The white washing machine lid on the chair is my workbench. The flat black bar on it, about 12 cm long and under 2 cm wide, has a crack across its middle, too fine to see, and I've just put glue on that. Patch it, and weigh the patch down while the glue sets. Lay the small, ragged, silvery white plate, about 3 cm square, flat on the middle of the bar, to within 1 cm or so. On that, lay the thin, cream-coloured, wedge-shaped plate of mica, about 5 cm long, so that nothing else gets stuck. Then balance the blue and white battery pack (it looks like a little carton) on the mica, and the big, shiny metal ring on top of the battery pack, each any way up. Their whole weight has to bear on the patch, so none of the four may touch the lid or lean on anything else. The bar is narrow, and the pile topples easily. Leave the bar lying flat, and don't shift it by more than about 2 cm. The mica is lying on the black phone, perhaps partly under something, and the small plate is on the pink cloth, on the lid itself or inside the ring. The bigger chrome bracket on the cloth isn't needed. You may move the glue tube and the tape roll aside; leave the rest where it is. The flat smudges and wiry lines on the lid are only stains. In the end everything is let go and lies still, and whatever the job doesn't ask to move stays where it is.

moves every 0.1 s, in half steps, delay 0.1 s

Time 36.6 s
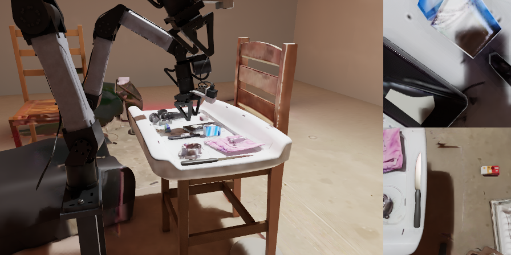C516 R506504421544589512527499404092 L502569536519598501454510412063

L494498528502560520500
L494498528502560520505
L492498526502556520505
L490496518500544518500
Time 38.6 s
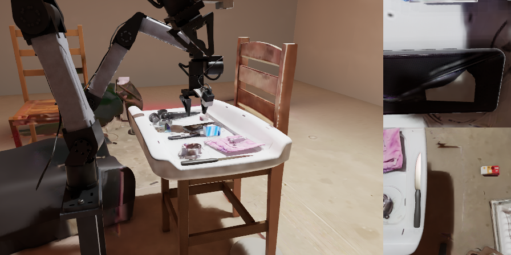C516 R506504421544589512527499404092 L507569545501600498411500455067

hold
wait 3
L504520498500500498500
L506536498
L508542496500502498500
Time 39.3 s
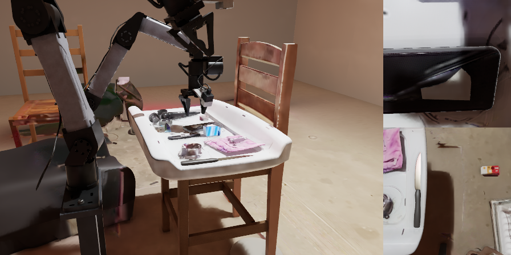C516 R506504421544589512527499404092 L506570545500600498411499455067

L508548496
L510544496
L510534496502502494500
L510532496502502494500
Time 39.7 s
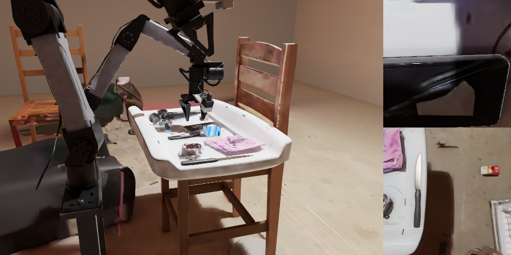C516 R506504421544589512527499404092 L506575545499600498411498455067

L510530494502502494500
L510528494
L508530494
L508532494
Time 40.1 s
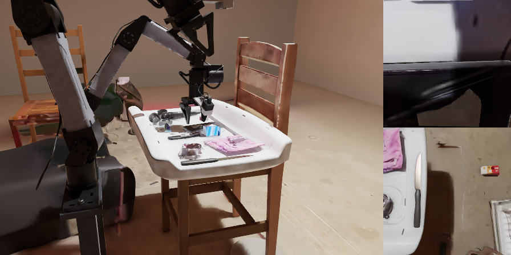C516 R506504421544589512527499404092 L507578546500600499411499455067

L506532492
L506526492
L506518494
L506514494
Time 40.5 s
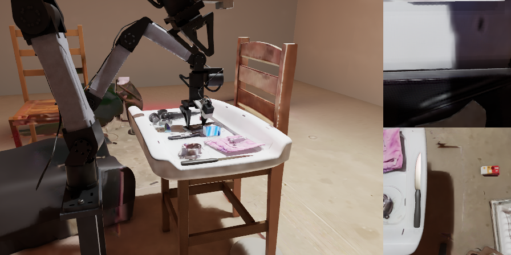C516 R506504421544589512527499404092 L507580546500600499411499455067

L504512494
L504512492
L504512494
L504510496
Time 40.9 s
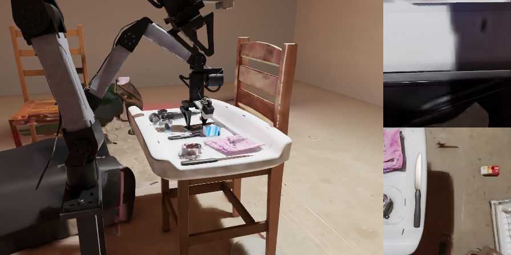C516 R506504421544589512527499404092 L507581546501600499411500455067

L502510496
L500510496
L500510496
L500510496
L500510496
L500510496
L500510496
L500510494
L500510494
L500506496
L500500496
L500500496
L502502496
L502502496500502498495
L502502496500502498495
L502500494500502500494
L500500494498502500494
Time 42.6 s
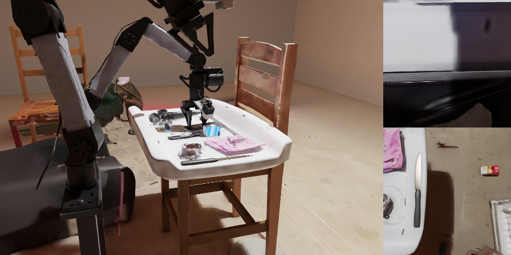C516 R506504421544589512527499404092 L508581546501600499411501455062

L500500494498502500494
L500500494500502500494
L500500494500502500494
L500500496500500500494
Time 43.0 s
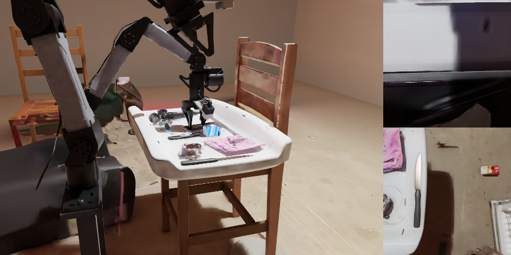C516 R506504421544589512527499404092 L507581546501600499411501455054

L500502496498500500494
L502502496498500500494
L502502498498500500494
L502500498498500500494
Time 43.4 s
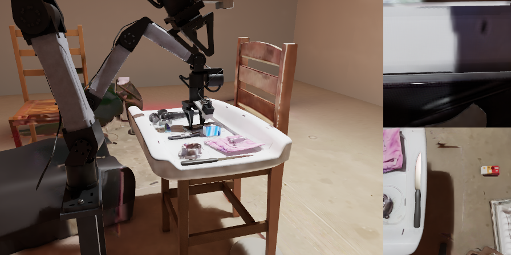C516 R506504421544589512527499404092 L507581545501600499410500456047

L502500498498500500495
L502500498498500500495
L502500498498500500507
hold
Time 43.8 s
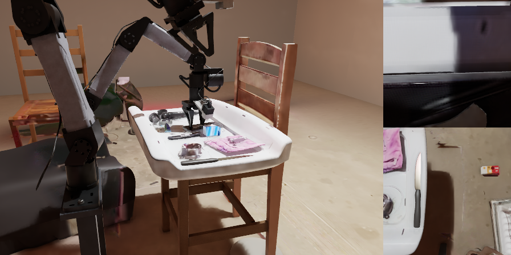C516 R506504421544589512527499404092 L507581545501600499410500456047

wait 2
L502486498
L502472498
L502450498
L500432500
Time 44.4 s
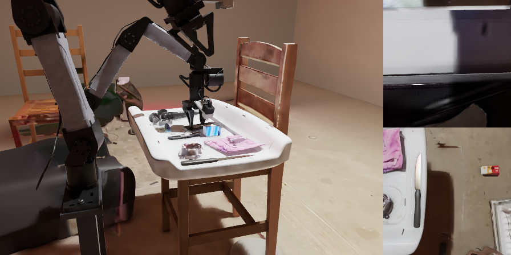C516 R506504421544589512527499404092 L508580545501600499410501456047

L490428492500494500500
L480430484500488502500
L476436482500472502500
L482430482502456498500
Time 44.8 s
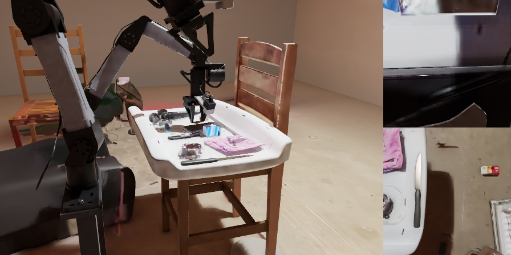C516 R506504421544589512527499404092 L508576544500600498411499455047

L488436488502446496500
L492444490504440494500
L492450490504438494500
L490450490504436494500
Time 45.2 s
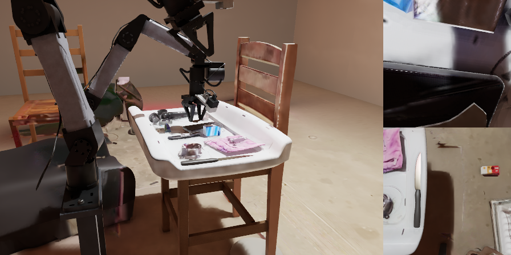C516 R506504421544589512527499404092 L506574542499600498425498434047

L486450488504436494500
L484452488502436496500
L480456488502434496500
L480460486502434498500
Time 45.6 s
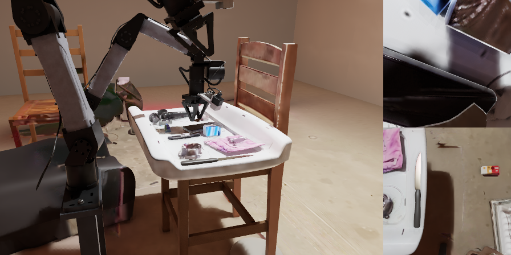C516 R506504421544589512527499404092 L505573541500600499445499416047

L478462484502434498500
L482460484502436496500
L480460484502436496500
L482458486504434496500
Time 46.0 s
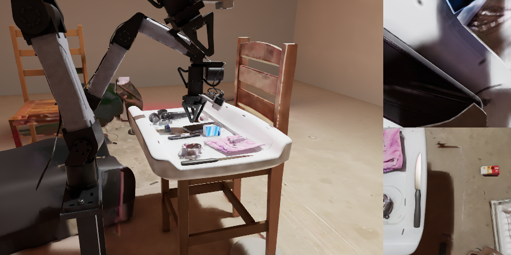C516 R506504421544589512527499404092 L503573539498600499467499406047

L484458486504434494500
L484460486504434494500
L484460486504434494500
L488460488504434494500
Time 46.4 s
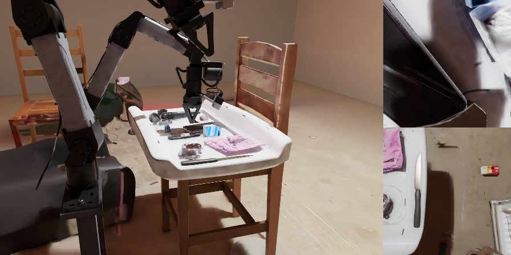C516 R506504421544589512527499404092 L500573536497600500494499400047

L490460486504434492500
L488462486504434492500
L490462492504452492500
L498460500504468492500
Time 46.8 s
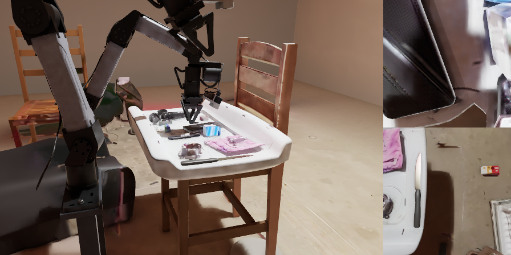C516 R506504421544589512527499404092 L497573532496600500524501403047

L502462504504480490500
L502462506504486490500
L502462506504490490500
L500462506504492490500
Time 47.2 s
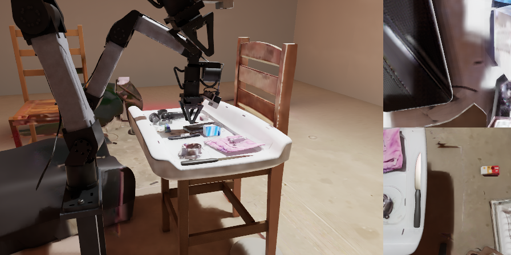C516 R506504421544589512527499404092 L497572532497600500530501405047

L500466506504494492500
L498478506502496496500
L496496504
L494504504
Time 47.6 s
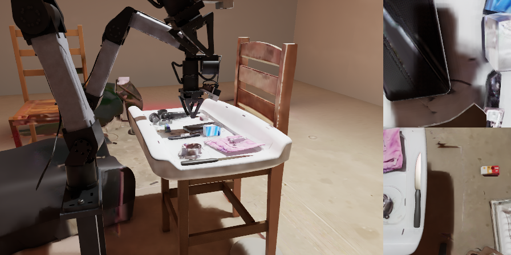C516 R506504421544589512527499404092 L497567532502600500532500405047

L494504504
L494504502
L494504502
L496504502
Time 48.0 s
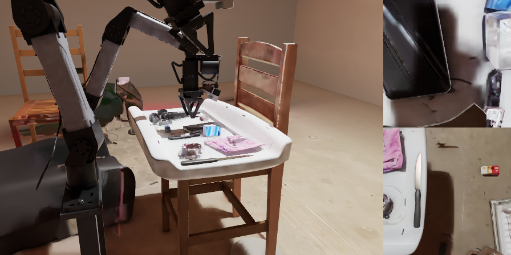C516 R506504421544589512527499404092 L497567532501600500532500405047

L498504502
L498504502
L500504502
L500504502
L500504500
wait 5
L498504496502484500500
L496504490500468500500
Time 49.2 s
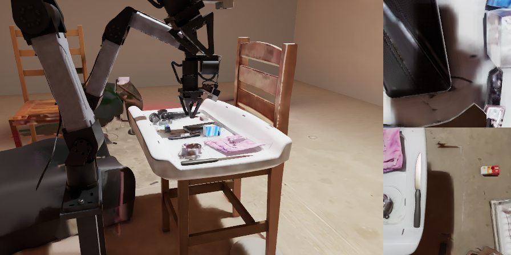C516 R506504421544589512527499404092 L497567532501600500533500406047

L492504486500454500500
L492502482500446500500
L496498478502444498500
L500492476502442494500
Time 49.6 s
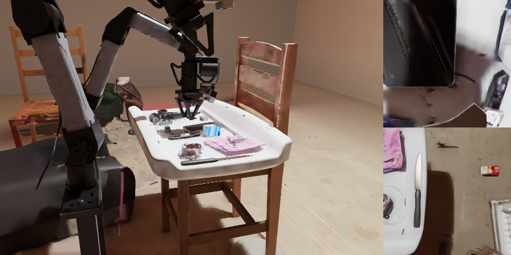C516 R506504421544589512527499404092 L494569531498600501551502414047

L498490478502442494500
L500488478502440492500
L504482480502440490500
L506478478502440488500
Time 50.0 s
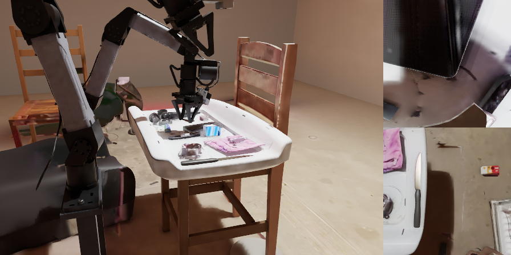C516 R506504421544589512527499404092 L491571527494600501571505430047

L508476478502440486500
L508476478502440486500
L508478480502440486500
L510480480502438486500
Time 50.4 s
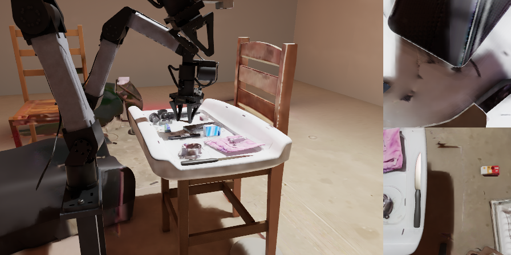C516 R506504421544589512527499404092 L489570524493600502588507452047

L510482480502438486500
L510482480502440486500
L510482480502440486500
L510482482502440486500
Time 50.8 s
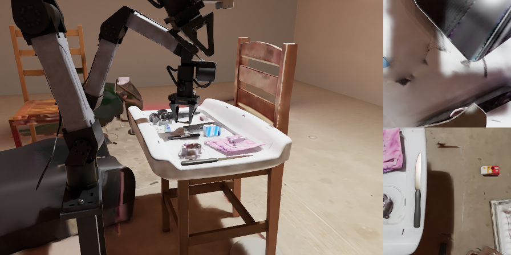C516 R506504421544589512527499404092 L488571520493600502597507479047

L512484484500442486500
L512484486500446486500
L512490482500458486500
L512494476500470486500
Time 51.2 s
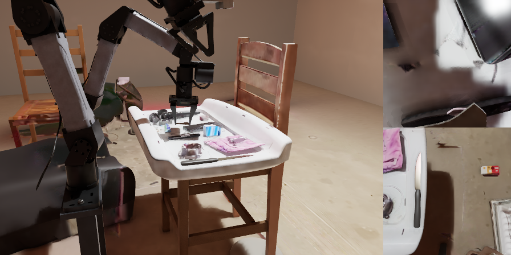C516 R506504421544589512527499404092 L487572518493600502599507507047

L512494478500480486500
L514494482500488486500
L516496488500492486500
L516498488500496488500
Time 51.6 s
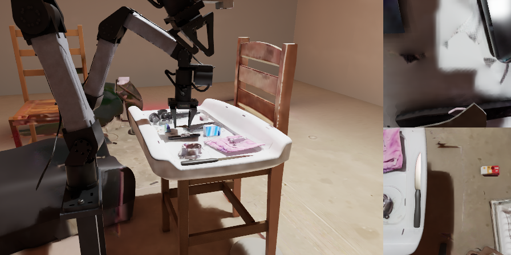C516 R506504421544589512527499404092 L487574515493600502599506514047

L516500488500498488500
L516502486500498488500
L514502490500498490500
L512498492500498492500
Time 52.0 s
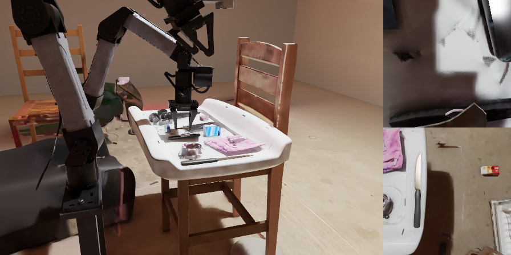C516 R506504421544589512527499404092 L488575514495600502599505515047

L512494492500498492500
L510494494500498492500
L510494494500498492500
L510494494500498492500
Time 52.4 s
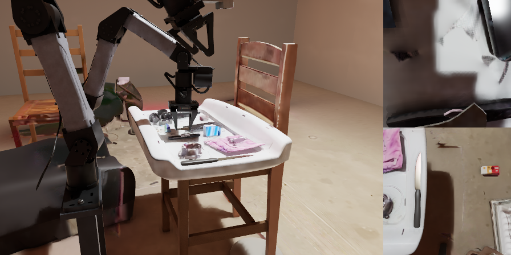C516 R506504421544589512527499404092 L488576514496600502599504515047

L508494494500500494500
L508492496
L506492498
L504492500
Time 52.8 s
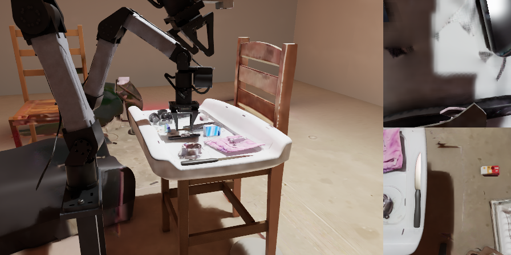C516 R506504421544589512527499404092 L489576513497600502599502515047

L502492500
L502492500
L500496500
hold
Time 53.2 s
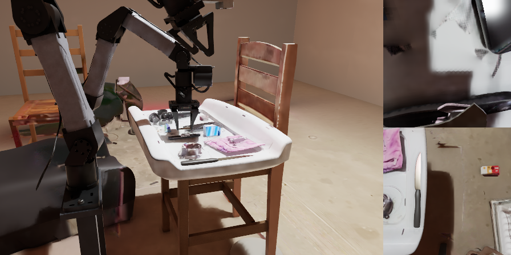C516 R506504421544589512527499404092 L489575513499600502599501515047

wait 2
L502508498
L502512496
L502514494
L502520494
L502526494
